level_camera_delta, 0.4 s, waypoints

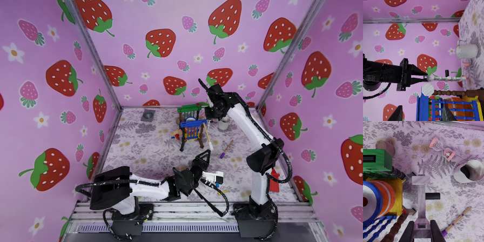R 162 622 558, -8 87 48, 99 0 16, 18. L 117 634 322, 58 -4 81, -1 100 6, 44. Camera 882, -1 77 64, 100 1 0

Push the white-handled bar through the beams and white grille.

R500500500500500500482 L499505500499500499501
